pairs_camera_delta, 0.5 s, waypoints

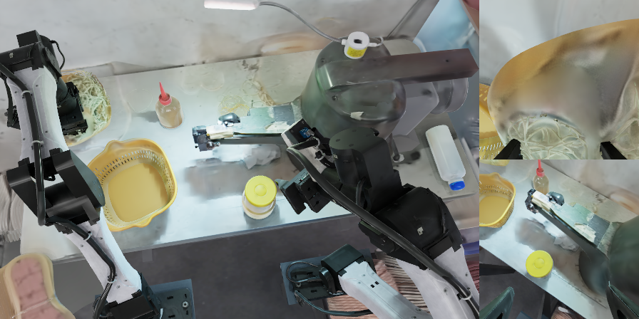R 109 12 634, -41 -25 88, 75 -64 16, 92. L -393 -92 839, -12 32 94, -38 -89 25, 60. Camera 874, 1 -38 -92

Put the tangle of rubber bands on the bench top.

R: position x=-53 y=+30 z=+90 rotation rx=-1.4 ry=-4.6 rz=-1.4 | L: position x=-22 y=+24 z=+81 rotation rx=-5.1 ry=+5.3 rz=-0.5 grip=-39
